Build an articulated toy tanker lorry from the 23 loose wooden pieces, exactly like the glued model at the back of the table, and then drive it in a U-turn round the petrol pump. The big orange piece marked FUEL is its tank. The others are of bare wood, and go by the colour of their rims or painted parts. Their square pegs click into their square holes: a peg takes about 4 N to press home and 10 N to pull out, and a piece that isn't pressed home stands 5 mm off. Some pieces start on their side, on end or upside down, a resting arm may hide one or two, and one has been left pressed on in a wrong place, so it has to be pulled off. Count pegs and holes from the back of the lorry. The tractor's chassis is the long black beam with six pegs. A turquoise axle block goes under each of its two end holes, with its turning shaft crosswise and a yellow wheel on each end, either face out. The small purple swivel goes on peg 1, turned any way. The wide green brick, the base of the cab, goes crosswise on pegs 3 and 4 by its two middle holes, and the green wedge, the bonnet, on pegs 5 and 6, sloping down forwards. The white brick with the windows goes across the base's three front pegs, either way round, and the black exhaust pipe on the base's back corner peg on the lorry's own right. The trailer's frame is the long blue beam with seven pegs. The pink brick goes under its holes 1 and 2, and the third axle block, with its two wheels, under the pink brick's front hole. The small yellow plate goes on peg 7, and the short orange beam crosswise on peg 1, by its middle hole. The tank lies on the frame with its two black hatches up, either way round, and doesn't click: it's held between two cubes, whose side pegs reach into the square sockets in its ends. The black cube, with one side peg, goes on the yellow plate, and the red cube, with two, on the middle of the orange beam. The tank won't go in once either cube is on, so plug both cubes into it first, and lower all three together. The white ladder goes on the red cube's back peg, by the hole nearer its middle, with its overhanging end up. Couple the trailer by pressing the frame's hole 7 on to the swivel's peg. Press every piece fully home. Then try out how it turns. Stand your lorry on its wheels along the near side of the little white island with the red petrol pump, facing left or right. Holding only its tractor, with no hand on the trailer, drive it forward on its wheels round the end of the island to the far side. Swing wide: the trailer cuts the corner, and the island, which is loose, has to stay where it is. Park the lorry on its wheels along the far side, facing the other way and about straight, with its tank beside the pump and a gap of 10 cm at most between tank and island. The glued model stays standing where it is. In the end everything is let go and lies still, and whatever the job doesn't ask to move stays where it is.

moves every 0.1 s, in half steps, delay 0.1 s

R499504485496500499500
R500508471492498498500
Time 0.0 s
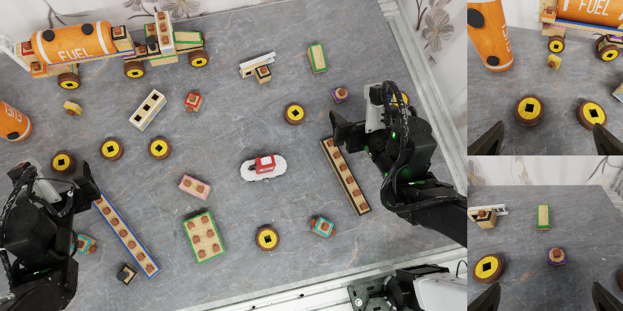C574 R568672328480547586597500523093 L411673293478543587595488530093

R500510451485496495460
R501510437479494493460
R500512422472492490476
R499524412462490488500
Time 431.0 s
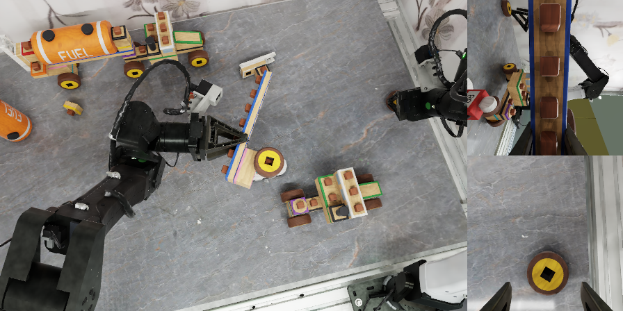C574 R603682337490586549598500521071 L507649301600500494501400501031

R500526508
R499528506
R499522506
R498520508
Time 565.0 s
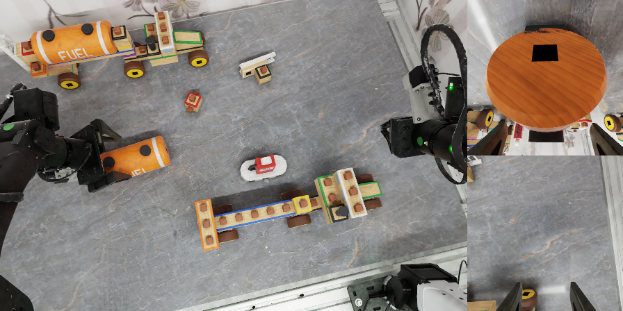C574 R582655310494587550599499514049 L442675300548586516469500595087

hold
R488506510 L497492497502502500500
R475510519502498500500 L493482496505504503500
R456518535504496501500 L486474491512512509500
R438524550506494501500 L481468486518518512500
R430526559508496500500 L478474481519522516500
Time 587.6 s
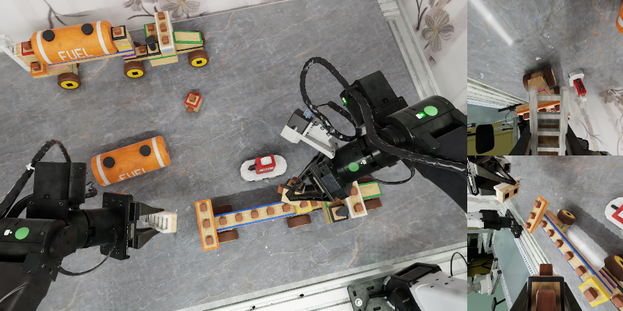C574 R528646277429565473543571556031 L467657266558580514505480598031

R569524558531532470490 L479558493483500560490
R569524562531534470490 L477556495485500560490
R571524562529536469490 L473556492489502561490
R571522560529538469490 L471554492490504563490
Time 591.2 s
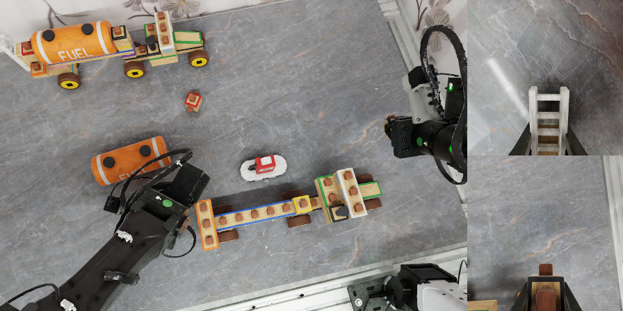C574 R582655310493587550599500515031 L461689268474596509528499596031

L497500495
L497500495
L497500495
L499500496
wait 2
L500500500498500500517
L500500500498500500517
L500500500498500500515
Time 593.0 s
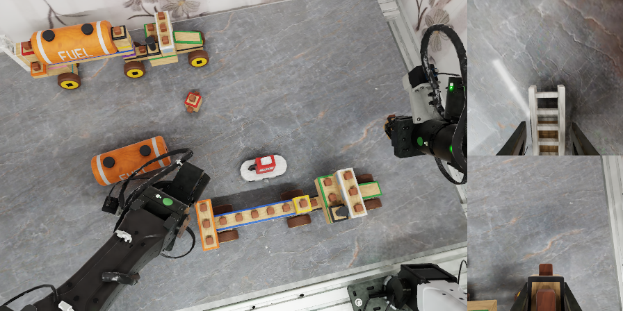C574 R582655310493586550599499515031 L461687267473596506528502596046

L508460500
L506472499
L504480499
L506482501
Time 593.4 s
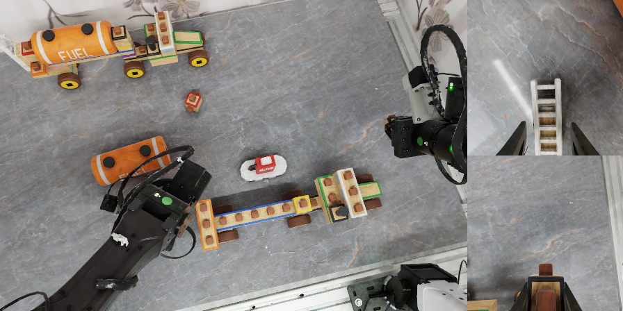C574 R582655310493587550599499515031 L462683267473596506529503596046

L507482504505498497500
L507482506505498497500
L507484506505498497500
L505490505
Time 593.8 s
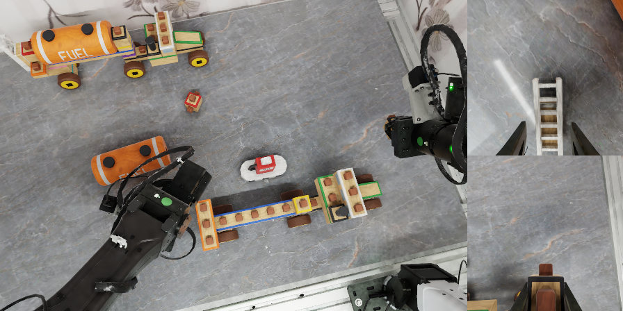C574 R582655310493587550599499515031 L462682267473596506529502596046

L502496500
hold
hold
L504486501500504498500
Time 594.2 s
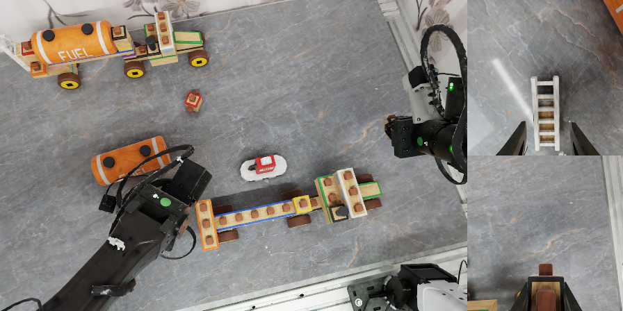C574 R582655310493587550599499515031 L462681267473596507528501596046

L505468503501508496500
L510450519502518492500
L512440531502528490500
L512444548503538488505
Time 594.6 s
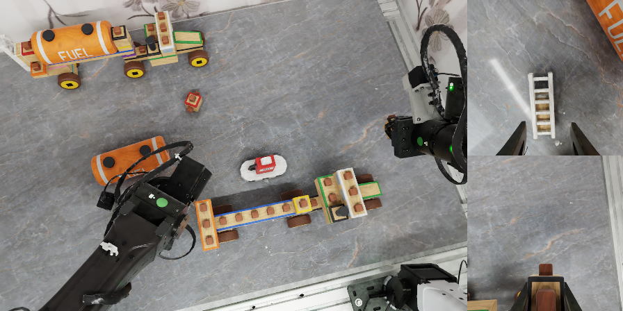C574 R582655310493587550599499515031 L464676269476597510532498595046

L508452557503546488505
L506464567502550490500
L507472571504556491500
L511482572508558491500
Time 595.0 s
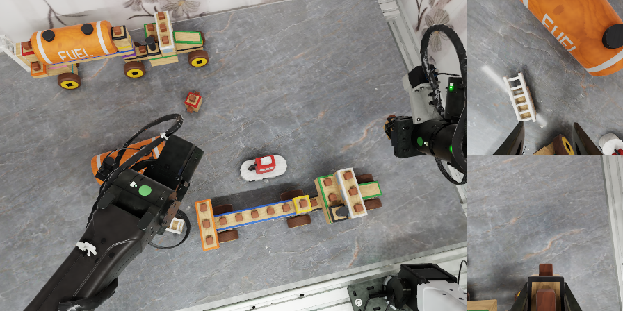C574 R582655310493587550599499515031 L466666278485597518549491587050

L513496574510558494500
L516506577511558494500
L519506584515560495500
L520506588519558496500
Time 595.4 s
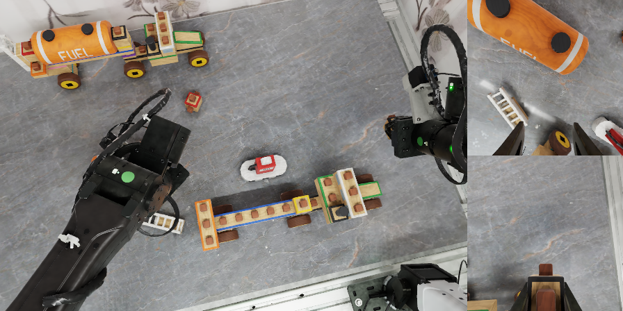C574 R582655310493587550599499515031 L466663286493597524569487571050

L519504590523558497500
L519506592525558499500
L519508594527558500500
L518508596531556500500
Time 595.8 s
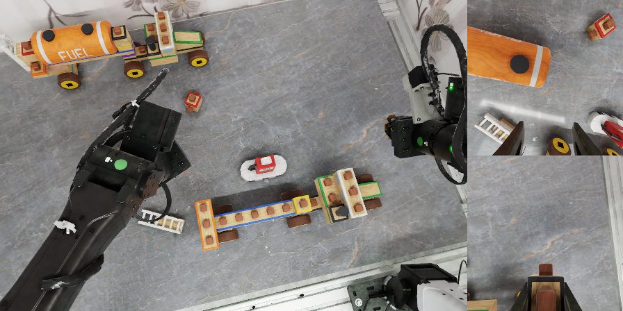C574 R582655310493587550599499515031 L468662295502595532585482549050

L520508598533554501500
L520508598536554504500
L519510600538554506500
L519512602540552506500
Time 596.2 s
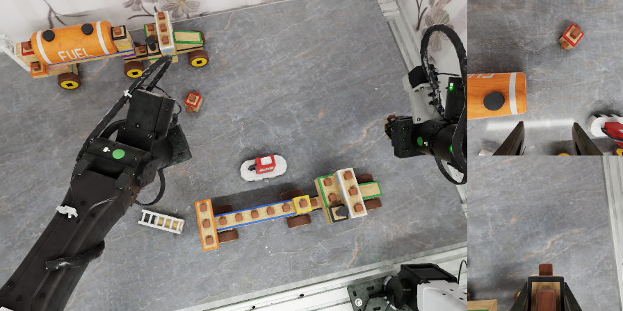C574 R582655310493587550599499515031 L470663305510591541595479525050

L519512604539552508500
L519516604541550509500
L518516606543550511500
L518520606545548512500
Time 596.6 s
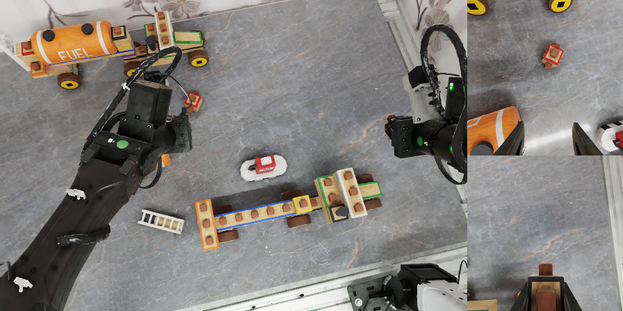C574 R582655310493587550599499515031 L472666315516586549598482500050

L518522606547546512500
L517526600545540512500
L516524589541536511500
L511516574535526508500
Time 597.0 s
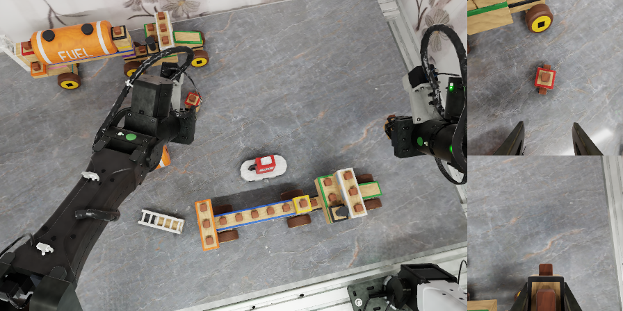C574 R582655310493587550599499515031 L474672325521580556597490478050

L508514565532522505500
L506512559528516502500
L503518552524514501500
L502522546520512500500
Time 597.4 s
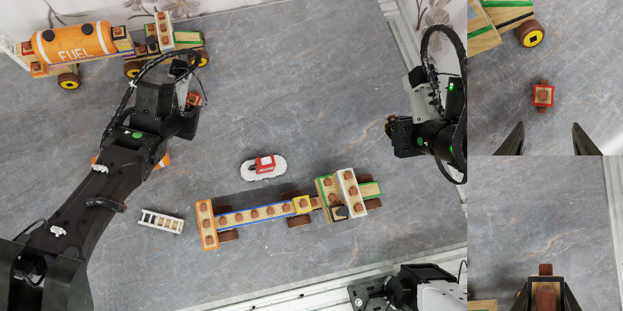C574 R582655310493587550599499515031 L476674330523576561595496468050

L500518537518510500500
L501518535516508499500
L499520533515506499500
L500528531511504498500
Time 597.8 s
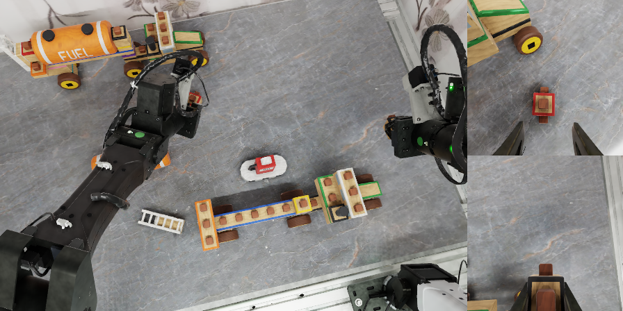C574 R582655310493587550599499515031 L476675332524573564594499465050

L500532529509504498500
L498524528511504498500
L498514528511504496500
L500506529513504497500
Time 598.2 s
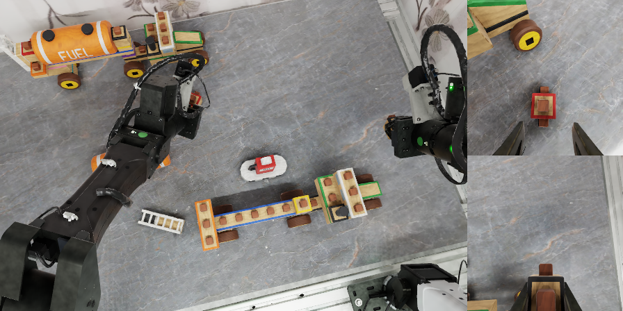C574 R582655310493587550599499515031 L476679333524574563594499465050

L498506526511504496500
L498506526511502496500
L496508526511502496500
L497506524511502498500
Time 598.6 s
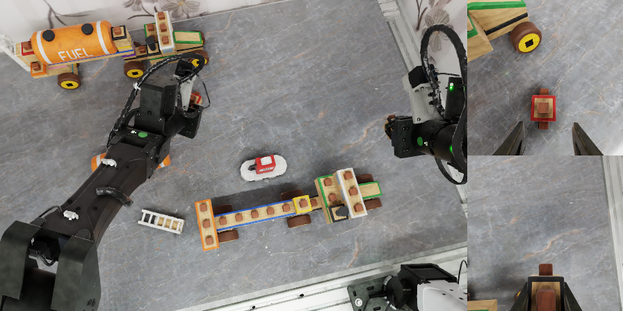C574 R582655310493587550599499515031 L476679334525573564593499464050

L500500518509502498500
L503492513509502498500
L505490507506502499500
L503494505
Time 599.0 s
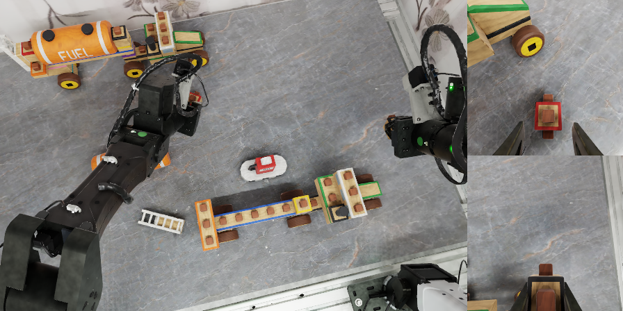C574 R582655310493587550599499515031 L476680336526571566593500463050

hold
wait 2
L503514503
L505524507
L505526507
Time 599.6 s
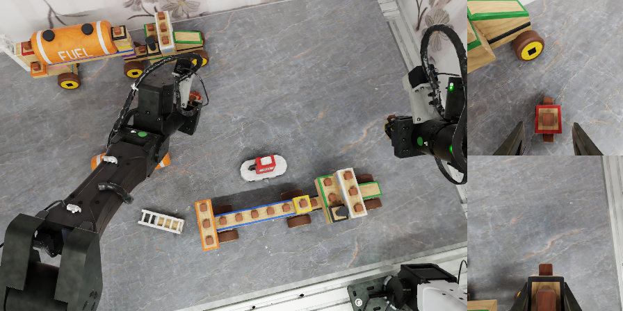C574 R582655310493587550599499515031 L476680337526570567593500463050

L506524510
L508514512
L509508514
L509508514
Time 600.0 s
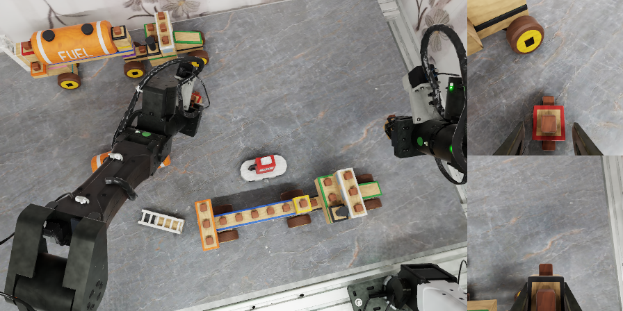C574 R582655310493587550599499515031 L476685337526571565593500463050

L510510512
L510512512
L508508510
L507504508
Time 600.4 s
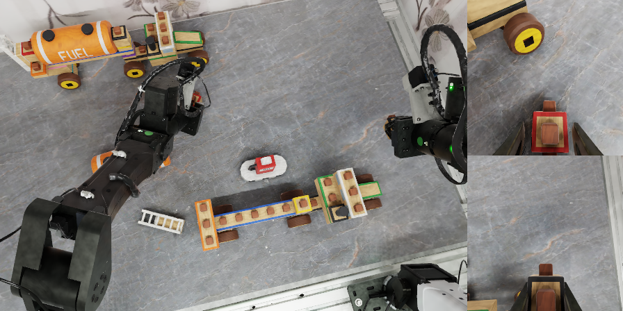C574 R582655310493587550599499515031 L477687339526571566593500463050

L507498506
L507496506
L507496504
L505496503
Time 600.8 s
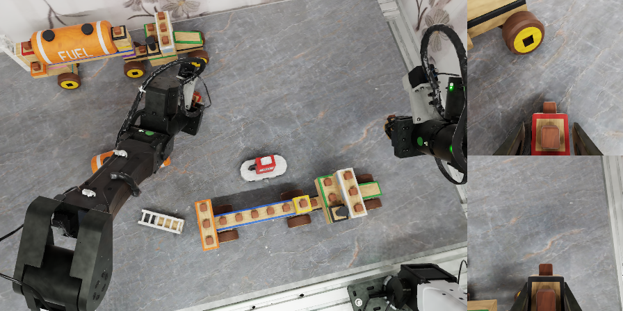C574 R582655310493587550599499515031 L477688339526571566593500463050

L503498503
hold
hold
hold
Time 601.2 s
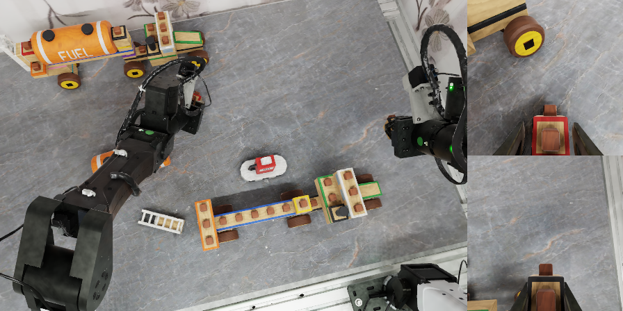C574 R582655310493587550599499515031 L477687340526570566593500463050

hold
L500500500500500500460
L500500500498500500460
L498500500498500500466
L498502500498500500470
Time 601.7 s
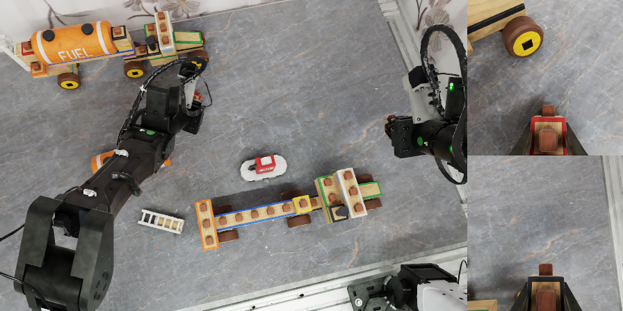C574 R582655310493587550599499515031 L477687340526570566593500463031

L498502498498500500470
L498502498498498500470
L497502497
L497502497
L498502498
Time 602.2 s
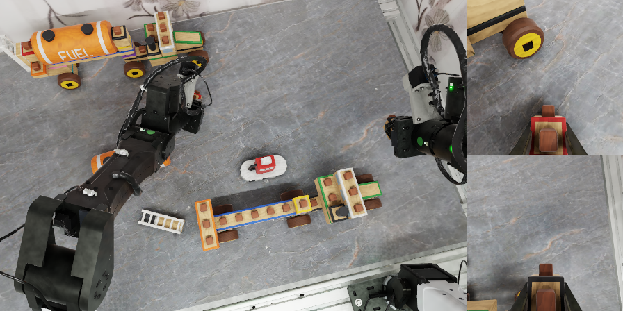C574 R582655310493587550599499515031 L477687340526570567593500463031

hold
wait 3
R485492501500496500490 L498484498
R469484502500492500490 L498466498
R443478500500482500490 L477448493497506505490
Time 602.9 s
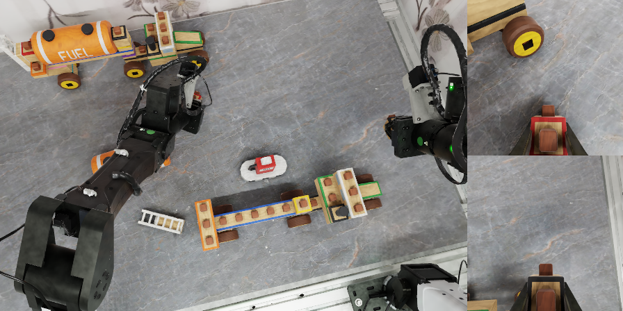C574 R581655310493586550599499515031 L477687340526570566593500463031

R420478499498476502490 L457428489494512511490
R436488494498480502490 L457426489496512511490
R440494493496480501490 L441420487497518512490
R438498493496478501490 L434424482496522511490
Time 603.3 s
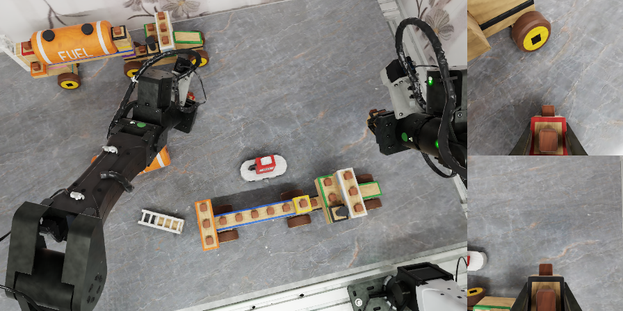C574 R571651311487586550596499527031 L472684338524575561592502461031

R421494495496472501490 L426430472493528515490
R442494496498478502490 L446440476496524511490
R444496494498476502490 L449442471494528509490
R440500493497472503490 L448444464492534509490
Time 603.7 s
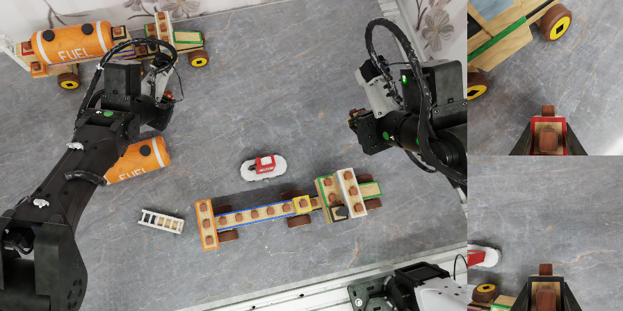C574 R562650312481586547593500537031 L461679336523580555589506454031

R426500494497464503490 L441442461490536510490
R419502495499460504490 L425440457490538508490
R419500495501460504490 L425440451490540506490
R421498495501460506490 L434446445489542502490
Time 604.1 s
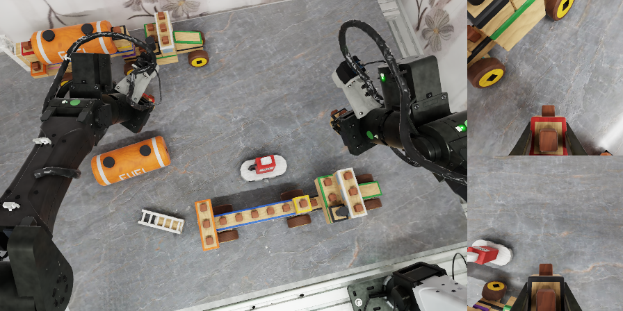C574 R553651312474587542586501550031 L450675333525585546582507443031

R421498497503460507490 L437450439490544498490
R422498500505458507490 L440454436491546494490
R423500498505458507490 L441462432491546492490
R423500498505458507490 L442470428492546488490
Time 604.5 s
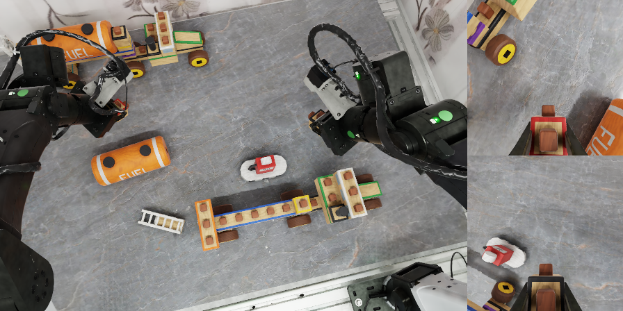C574 R542652312466587537576502565031 L436671327530588537571505430031

R424498500504458509490 L447482425493546484490
R425500498504458509490 L449490424494544480490
R441498498504468509490 L470498438494536480490
R440500493504466509490 L473504435496534479490
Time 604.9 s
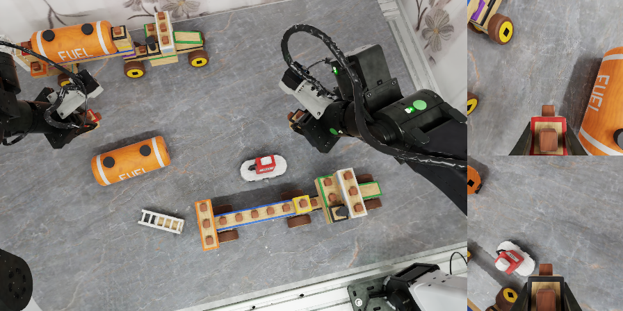C574 R533653313459586531564503577031 L423667319538588530559502419031

R438502493504464509490 L474504431499534475490
R429502495504460509490 L465504425502534472490
R440502493504468509490 L471502436502526474490
R438504493504466509490 L480510432504524474490
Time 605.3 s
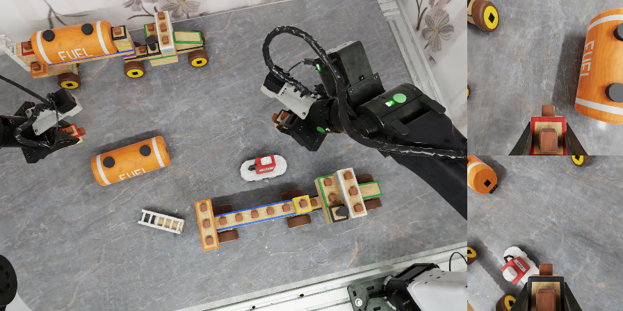C574 R526655313453585525553504585031 L415669311546585525548499413031

R434506492504464511490 L489512428506524473490
R426508492504460511490 L491516420509522469490
R414514490504454511490 L500530412509520469490
R408518488503448513490 L513538413511518470490
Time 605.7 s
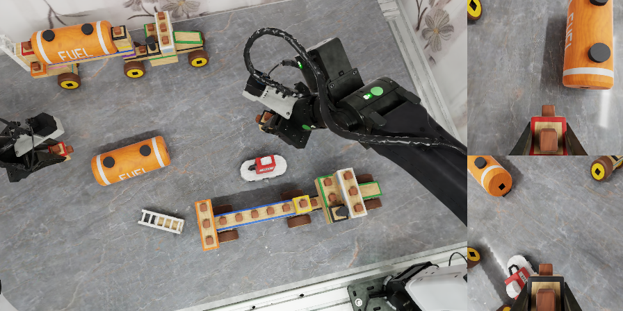C574 R518657314448583519540504592031 L408673302554581522540498408031

R424510490503456513490 L526524438511514476490
R423516488503456513490 L538512467516512481490
R419520485505452515490 L543504491522508484490
R426516484503458515490 L540498494517504485490
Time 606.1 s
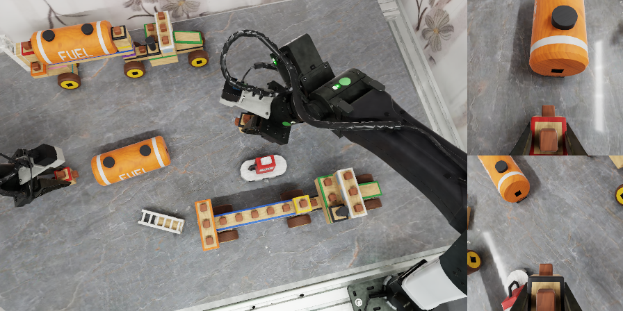C574 R507660315442581510522503598031 L410682292562576519534495406031

R422526481503456515490 L537490500515502487490
R420528481501456515490 L535484508514502491490
R426524484503460515490 L535482508512502490490
R422534481501458515490 L532476503508502490490
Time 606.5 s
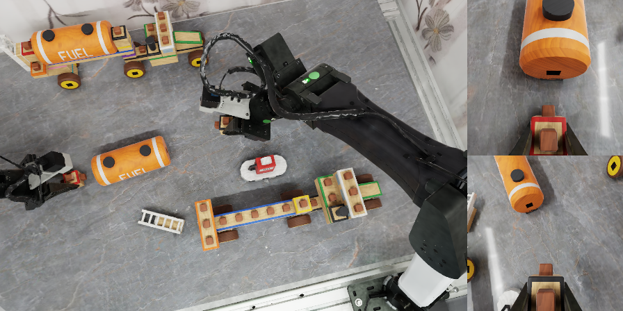C574 R496665316437578501504502600031 L412686292564574521533498406031

R425542478501458515490 L524470501506500489490
R428538481501460515490 L521470496504498489490
R434546476499462514490 L522470494504498489490
R440544473497466514490 L522470494504498489490
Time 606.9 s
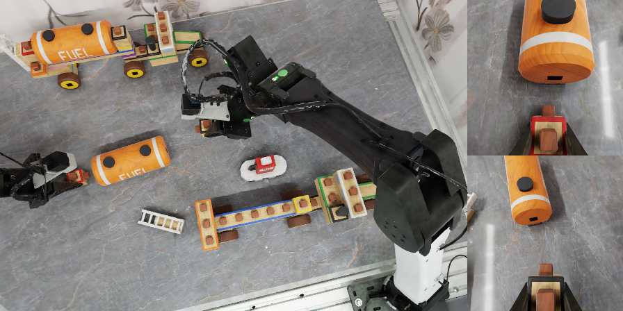C574 R486671316435575492487499599031 L413687293564574522532500405030

R444540476497470514490 L522470492503498488490
R460528475496476509490 L518472494502500490490
R467524474496480509490 L513480495500500492490
R471520473496482509490 L512490492497500493490
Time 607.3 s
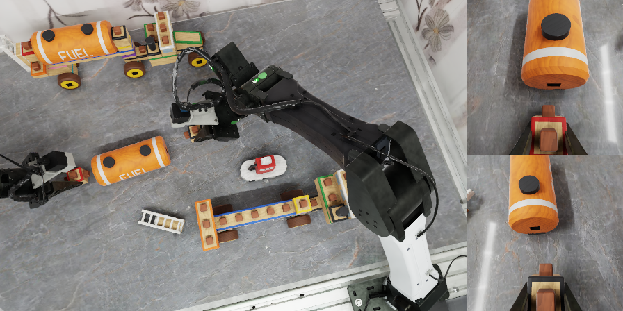C574 R480678316433573486477498597031 L414684293566572524533502406030

R471522473496482509490 L508498493
R471526473494484507490 L505500495
R473522472495486505490
R475518472495488505490
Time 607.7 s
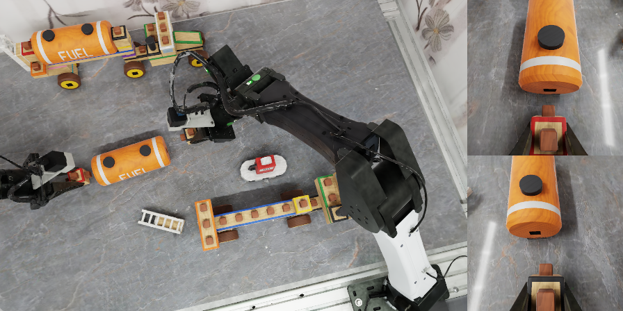C574 R477681316433572483473497596031 L416683292568570523533499406030

R477514473495490505490
R477516475495490505490
R477518475493492505490
R481516475493492505490
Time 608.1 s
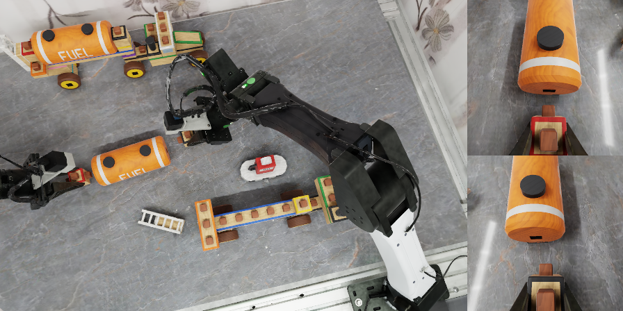C574 R475682315433572483471496596031 L416683292568570523533499406030

R485512476493492505490
R487508477493492505490
R489506477491494504490
R489508477491494502490
